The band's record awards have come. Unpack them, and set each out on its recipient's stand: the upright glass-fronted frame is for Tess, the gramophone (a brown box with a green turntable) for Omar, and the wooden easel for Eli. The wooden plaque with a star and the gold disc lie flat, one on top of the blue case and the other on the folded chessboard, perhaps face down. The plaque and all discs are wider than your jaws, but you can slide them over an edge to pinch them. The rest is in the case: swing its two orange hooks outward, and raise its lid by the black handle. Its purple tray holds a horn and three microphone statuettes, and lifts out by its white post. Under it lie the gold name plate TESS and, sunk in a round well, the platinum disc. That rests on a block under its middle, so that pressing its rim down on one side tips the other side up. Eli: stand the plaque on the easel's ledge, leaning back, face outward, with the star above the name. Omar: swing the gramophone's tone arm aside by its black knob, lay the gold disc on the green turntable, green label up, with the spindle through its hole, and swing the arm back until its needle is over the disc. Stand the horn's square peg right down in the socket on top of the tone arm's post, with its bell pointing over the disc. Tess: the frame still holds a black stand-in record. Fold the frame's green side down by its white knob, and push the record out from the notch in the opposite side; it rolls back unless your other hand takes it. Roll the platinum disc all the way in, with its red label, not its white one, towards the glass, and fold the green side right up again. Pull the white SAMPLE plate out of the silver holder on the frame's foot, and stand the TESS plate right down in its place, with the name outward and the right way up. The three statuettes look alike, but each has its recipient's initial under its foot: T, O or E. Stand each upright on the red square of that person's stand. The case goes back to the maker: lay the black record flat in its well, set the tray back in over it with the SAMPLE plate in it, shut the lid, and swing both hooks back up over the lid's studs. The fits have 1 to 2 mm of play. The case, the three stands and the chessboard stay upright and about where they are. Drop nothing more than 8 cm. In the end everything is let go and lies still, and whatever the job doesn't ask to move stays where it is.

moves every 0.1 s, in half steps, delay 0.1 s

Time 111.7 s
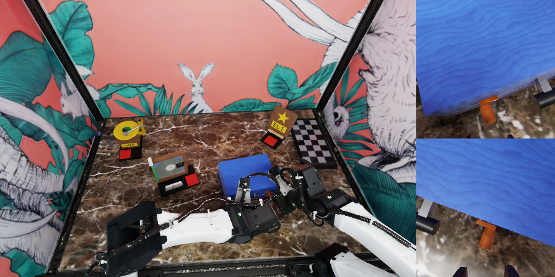C551 R560686331470583548583498556025 L527684326510570570598503483026

R494488508510502508500
R496488508508502506500
R496488506508502506500
R498492506
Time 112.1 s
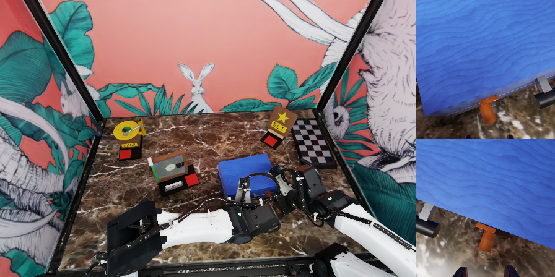C551 R559685332469581550584498555025 L527684326510570570598503483026

R500496502
hold
hold
hold
